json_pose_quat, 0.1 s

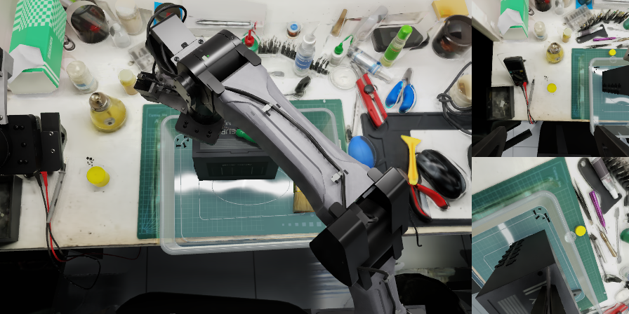R 356 54 165, 18 9 -98, 91 -39 13, 4. L 271 281 316, 47 2 -88, 1 -100 -2, 91. Camera 63 12 812, 33 -1 -94, -3 -100 0
{"right": {"position": [0.356, 0.054, 0.165], "rotation": [0.013, 0.827, 0.553, 0.101], "gripper": 0.004}, "left": {"position": [0.271, 0.281, 0.316], "rotation": [0.010, -0.970, -0.004, -0.244], "gripper": 0.091}}

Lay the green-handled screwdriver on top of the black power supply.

{"right": {"gripper": 0.000}, "left": {"rotation": [0.010, -0.970, -0.005, -0.244], "gripper": 0.092}}
